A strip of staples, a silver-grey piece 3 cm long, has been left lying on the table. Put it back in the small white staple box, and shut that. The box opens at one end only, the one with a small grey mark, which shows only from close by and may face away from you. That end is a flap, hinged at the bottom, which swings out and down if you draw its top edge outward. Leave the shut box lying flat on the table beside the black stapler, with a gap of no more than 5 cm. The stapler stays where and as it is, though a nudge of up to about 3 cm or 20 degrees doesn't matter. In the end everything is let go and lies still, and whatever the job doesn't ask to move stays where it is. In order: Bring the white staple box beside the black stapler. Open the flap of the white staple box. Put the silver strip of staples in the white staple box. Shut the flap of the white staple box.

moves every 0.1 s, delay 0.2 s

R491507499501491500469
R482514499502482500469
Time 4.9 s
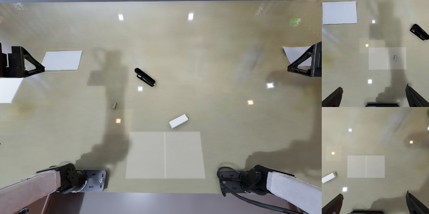C566 R586565308500588547600501499092 L409566311501588547600499499092

R467521498506467501485
R455524497509455502500
R447526495510448503500
R443527496510444504500
R442527496510443506500
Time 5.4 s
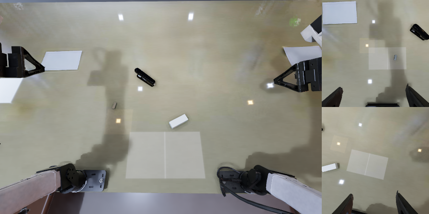C566 R578576306485588545596502528061 L409566311501588547600499499092

R443527496511442507500
R443527496511442509500
R444529497510442510500
R445529496509443511500
R446529496509444511500
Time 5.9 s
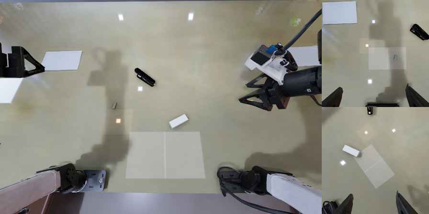C566 R558590304451584526555506584061 L409566311501588547600499499092

R446529495508444512500
R448529494506445513500
R448532497506451513500
R448534501508457513500
R454533503509471511500
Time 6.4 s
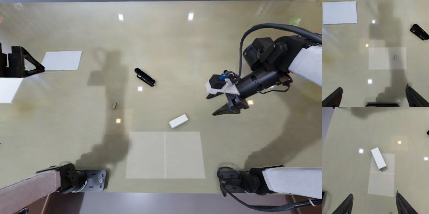C566 R537608300438576481485512598061 L409566311501588547600499499092

R461532505508484509500
R471524503505494507500
R478522496499498504500
R487513496497500503500
R492505497496501502500
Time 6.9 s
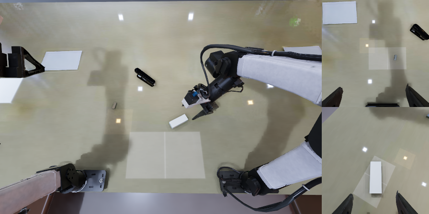C566 R522623301440573468453500588061 L409566311501588547600499499092

R494500499497501502500
R495500499498501502500
R495500499498501502500
R495500499498501502500
R495500499
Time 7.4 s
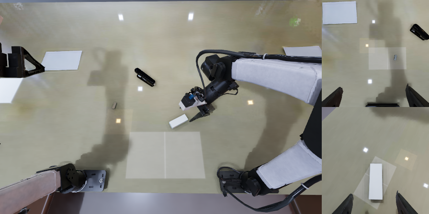C566 R520625300440573467453502588061 L409566311501588547600499499092

R497500499
hold
hold
hold
hold
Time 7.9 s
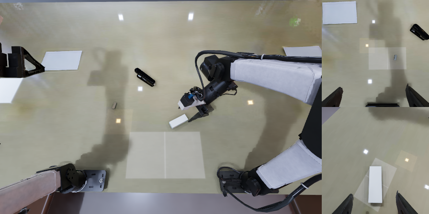C566 R519625300439571466454502589061 L409566311501588547600499499092

R500508500
R500515500
R500523498
R500524497
R499522496
R500513497
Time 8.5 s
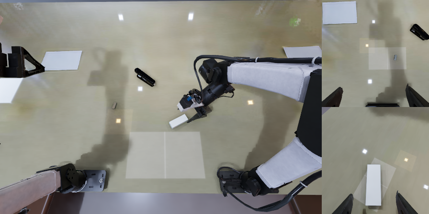C566 R519630300438571467454501589061 L409566311501588547600499499092

R500510498
R500509499
R500511499
R500510498
R500507499
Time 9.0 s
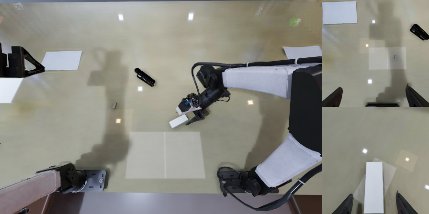C566 R519636300438571467454502589061 L409566311501588547600499499092

R500507499
R500508499
R500508498
R500505498
R500502499
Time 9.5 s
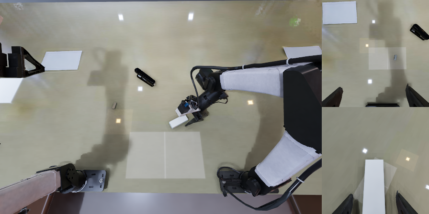C566 R518640300438571466454502589061 L409566311501588547600499499092

hold
hold
R500500500500500500460
R500500500500500500460
R500500500500500500460
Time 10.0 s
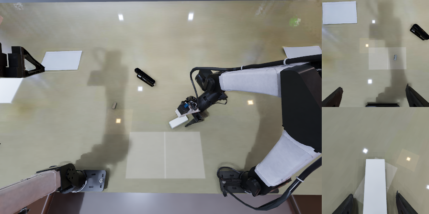C566 R518641299439571466454502589051 L409566311501588547600499499092

R500500500500500500470
R500500500500500500470
R500500500500500500471
R500492500 L515502498500509500460
R500484500 L529504495501518500460
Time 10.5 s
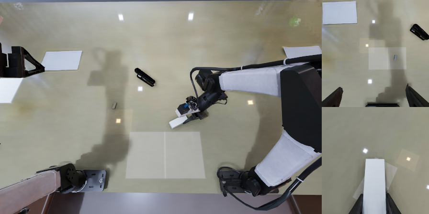C566 R518641299439571466454502589030 L409566311501588547600499499092

R498467501500502502490 L553507491501532500460
R496451504501503505490 L570506487503543499460
R486442508501513516490 L579506485504549498460
R478441511499522527490 L581507485504551497477
R476450502493526533490 L582508484503552497495
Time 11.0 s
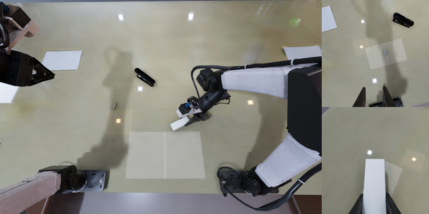C566 R519635296438569463455507589030 L426570308516589542594499467014

R480458493485528535490 L582508483503553497500
R484464490482525532490 L582510484502553497500
R489467485477521527490 L581512483501553497500
R493476485474515520490 L580514484501550496500
R496485486473511513490 L580512486503547494500
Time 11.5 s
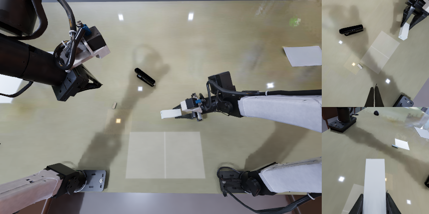C566 R509621300406535493486481597030 L459575302540589523552498414000

R498492492477507506490 L571519490504535494500
R499499497482505502490 L562528492503524494500
R500501500489503500490 L546534492501513496500
R500500501494502500490 L534540491498507499500
R500499502 L524534493497503500500
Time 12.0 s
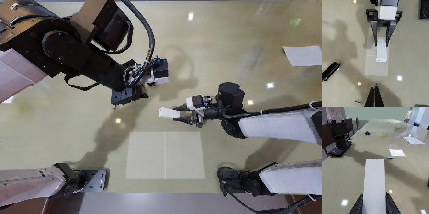C566 R507616296402519499499499600030 L489587300550587504505501400000

R500499502 L518526494496501500500
R500499502 L510515496
R500499502 L506507497
R500499502 L504503497
R500499502 L504502497
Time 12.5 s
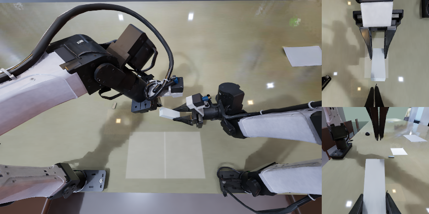C566 R507616296402519499500504600030 L496598298550587500501500400000

R500499502 L504502497
R500499502 L504502497
R500499502 L503502497
L502502498
L502500499
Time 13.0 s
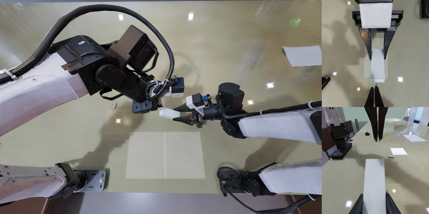C566 R507616296402519499500504600030 L497598298550586500501499400000

L501500499
hold
hold
hold
hold
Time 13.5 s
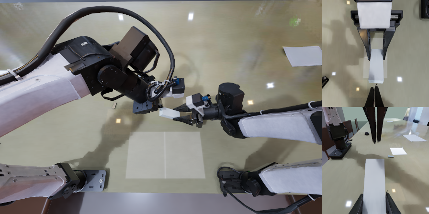C566 R507616297402519500500504600030 L497599298550586499501498400000

L509507499501502497500
L517516499501504495500
L513522497499504497500
L506524496497502500500
L497520498
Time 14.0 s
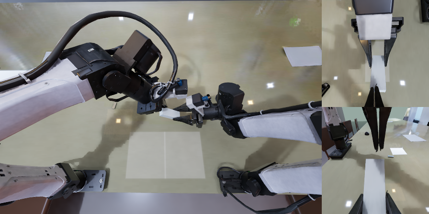C566 R507616297402519500500504600030 L501601298554584500498501400000

L493516498
L491511499
L488510499
R500498499 L488509499500500503500
R500498499 L488509500501500504500
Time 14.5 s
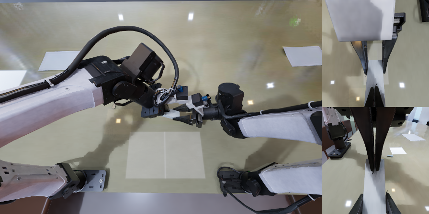C566 R507616297402519500501504600030 L503607297557582496496498400000

R500498499 L486508501501499504500
R500498499 L484507502501499504500
R500498499 L482505502501499505500
R501498500 L480504503501499505500
L479503504501499504500
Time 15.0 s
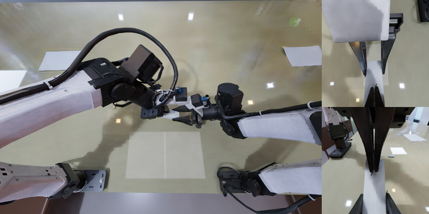C566 R507616296402519500500504600030 L503607296558582496495498400000

L477502505501498504500
L476502506502498505500
L476503506502497505500
L475503506502497506500
L475503506502497506500
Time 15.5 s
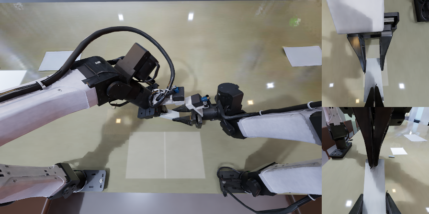C566 R507616296402519499500504600030 L501606296559581495494498400000

L475503507502497506500
L474503507502497506500
L476506507503498506500
L480510506503498506500
L484513506503499505500
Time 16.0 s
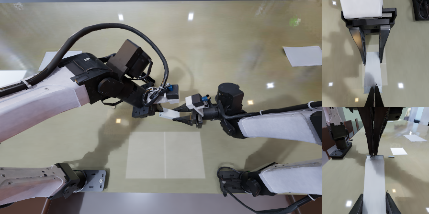C566 R507616296402519499500504600030 L497604296559581495495497400000

L487517504502499506500
L488516504501499506500
L492509506502499504500
R499503501 L493505506503499502500
R499503501 L492505506503499502500
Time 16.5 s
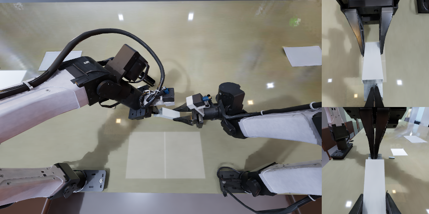C566 R507615296402518498499503600030 L494608296555583494496496400000

R499503501 L500500500500500500500
R499503501 L500500500
R499503501
R500503502 L498500502
R500503502 L498500501
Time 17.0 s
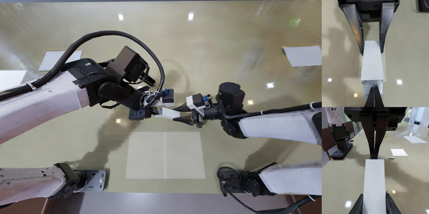C566 R507615296402518498499503600030 L494609296555583494496496400000

R500502501 L498499502
R500502501 L498499502
L498499502
hold
hold
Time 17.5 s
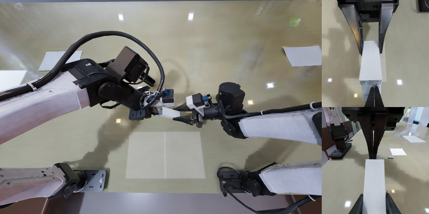C566 R507615297402518500500502600030 L494609296555583494496496400000

hold
L488492501
L477485501
L459480505502492498500
L449475510505485495500
L447487513505474493540
L452502515504466492540
L455514514502459491526
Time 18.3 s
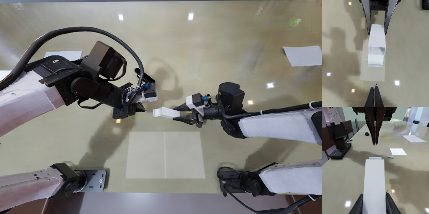C566 R507616297402519500500503600030 L480605298557582502509497400008

L454519514500454492500
L452520516500451493500
L451520519500450493500
L448521520501448494500
L446522521503447494500
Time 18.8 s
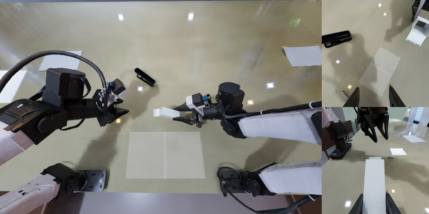C566 R507616297402519500500503600030 L462610304558571540556501417041

L446524522504448496500
L445527522504448497500
L456533521502459499500
L468538518501470500500
L479534513499482501500
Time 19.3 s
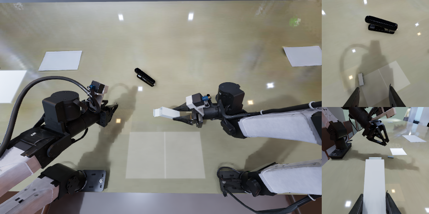C566 R507616297402519500500503600030 L446619311531562572592499461041

L485531507497489502500
L490514505499493502500
L491507503500494502500
L491501502501494502500
L492500502501495502500
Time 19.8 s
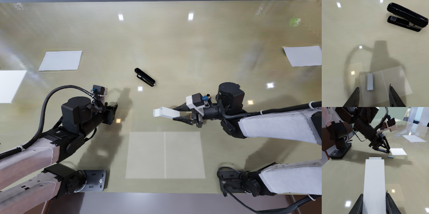C566 R507616297402519500500503600030 L442630315520563575597498476041

L492500502500495502500
L493500502500496502500
L494500502500497501500
L496500501
L497500501
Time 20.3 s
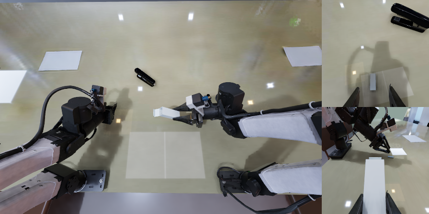C566 R507616297402519500500503600030 L441630316517562576598499479041

hold
hold
hold
hold
hold
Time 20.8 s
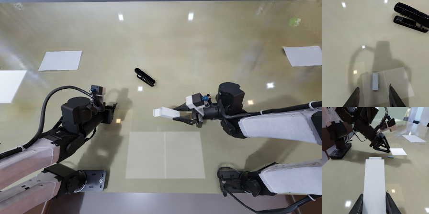C566 R507616297402519500500503600030 L440631316515563576598500481041

L501504501500500500491
L501509502501500500491
L501515502501500500495
L499520499
L498521496
L498513496
L499510497
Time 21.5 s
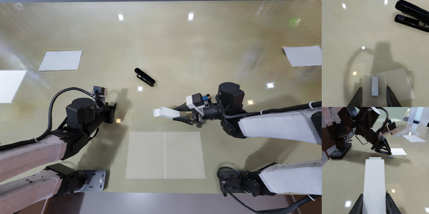C566 R507616297402519500500503600030 L440635317515562577598500481033

L499509499
L499511498
L499511496
L499510497
L499510498
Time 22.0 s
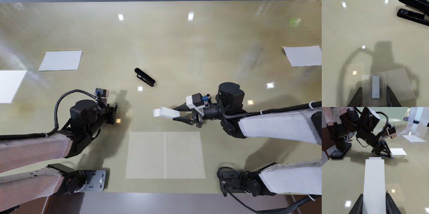C566 R507616297402519500500503600030 L440639318515562577598500481033

L499508497
L500505496
L500503496
L500503496
L500503496
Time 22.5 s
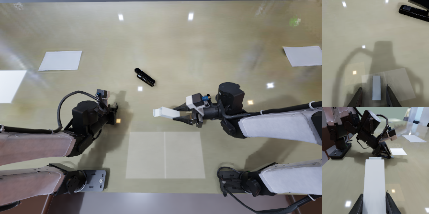C566 R507616297402519500500503600030 L440641318514562577598500482033

L500503496
L500503497
L500503497
L500503497
L500502497
L500502498
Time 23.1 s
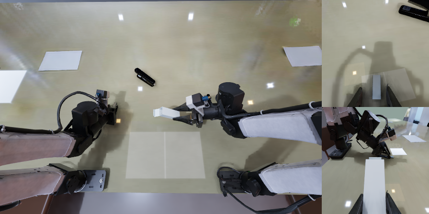C566 R507616297402519500500503600030 L439641318515561578598500482033

L500502498
L500502498
L500502498
L500502498
L500502498
L500502498
L500502498
L500502498
L500502498
L500502499
L499500499
L499499500
L499498501500501500495
L499498501500501500495
L500497502500501499494
L501497501500501499494
L502497502500501498494
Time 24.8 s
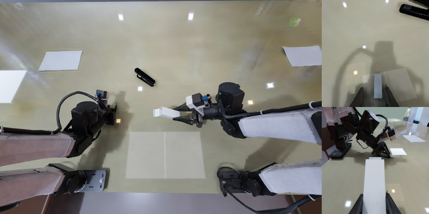C566 R507616297402519500500503600030 L439641318514562577598501481028

L503497502501501498494
L503498502501501498494
L504499501500501498494
L504499501500501498494
L504499501500501498494
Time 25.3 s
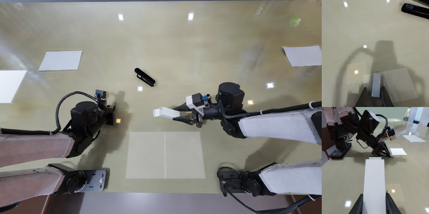C566 R507616297402519500500503600030 L438641317513562577598502482018

L505499501500502498494
L505499501500502498495
L505499501500502498495
L505499501500502498495
L505490499500502498507
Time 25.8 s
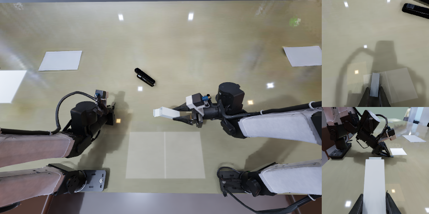C566 R507616297402519500500503600030 L438641317512562577598502483013

L505481498
L506460499501503498500
L507442503504503497500
L522427507506515497500
L536417512507526496500
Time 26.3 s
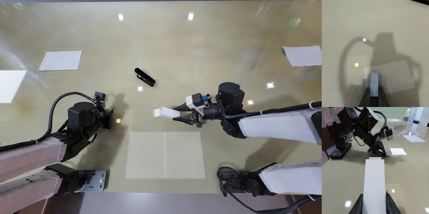C566 R507616297402519500500503600030 L437640310513571569598502481012

L548423509504537498500
L553432505503544499500
L556438502503548500500
L558441498502550501500
L559442497504551502500
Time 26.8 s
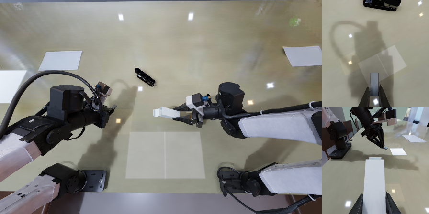C566 R507616297402519500500503600030 L448622306533580550586497449012

L558442497506551503500
L556444497508551503500
L555446497508551503500
L556457500510545502500
L558469502511539500500
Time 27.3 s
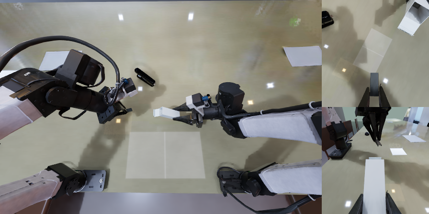C566 R507616297402519500500503600030 L467608298545589509539490409012

L551486504511526498500
L543496507510514496500
L532497509509506496500
L525495510507502496500
L517492510506500497500
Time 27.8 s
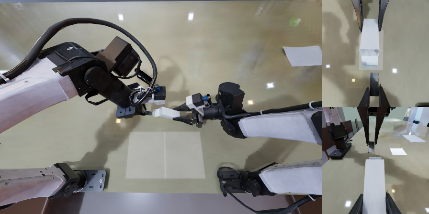C566 R507616297402519500500503600030 L484605295542591493500492400012

L513489510506499497500
L511487511506499496500
L511487511506499496500
L511487511506499496500
L511487511506499496500
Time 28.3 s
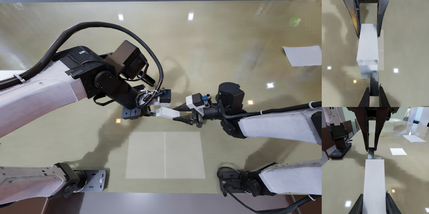C566 R507616297402519500500503600030 L487607295541591493498493400012

L509487508505499497500
L506490506503499498500
L503494504
L502497502
hold
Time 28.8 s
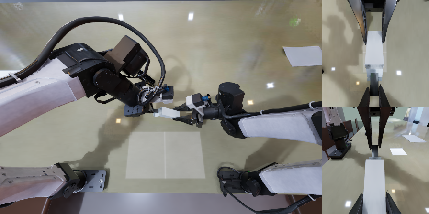C566 R507616297402519500500503600030 L489604297544590497499497400012

hold
hold
L503502500
L505503500
L506505499
L506506499
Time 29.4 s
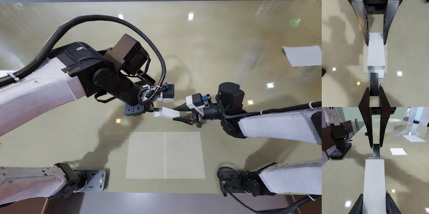C566 R507616297402519500500503600030 L490604298544590498499498400012

L506506499
L506507499
L504506499
L504506498
L504506499
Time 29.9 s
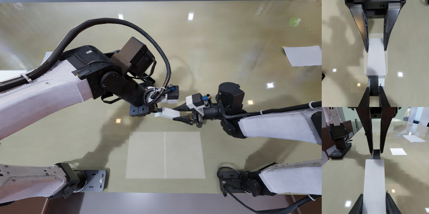C566 R507616297402519500500503600030 L493606298545589498499499400012

L503505499
L503506499
L503505499
L502505498
L501503499
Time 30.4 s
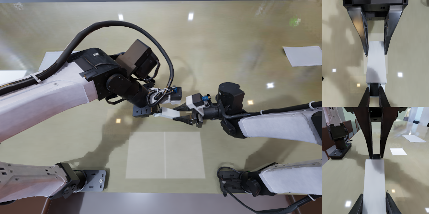C566 R507616297402519500500503600030 L495607298545589498499499400012

L499503499
L499503499
L499502499
L499502499
L499502499
L499502499
L499502499
L499502499
L499502499
L499502499
L499502499
L499502499
L499502499
L499502499
L499502499
L499502499
L499502499
L499502499
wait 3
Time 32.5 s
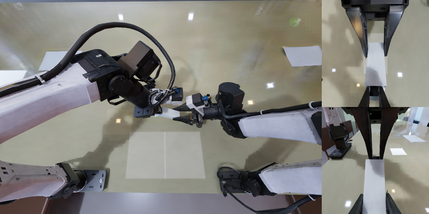C566 R507616297402519500500503600031 L496608297544590498499498400012

hold
L500500500500500500514
L500500500500500500508
hold
hold
hold
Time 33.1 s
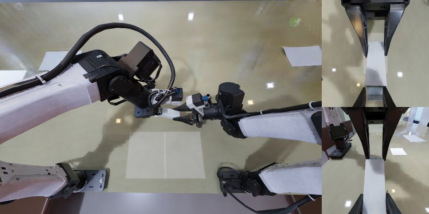C566 R507616297402519500500503600031 L495608298544590498500498400022

hold
hold
L492495499500501492500
L483491499500501485500
L475487498499501480500
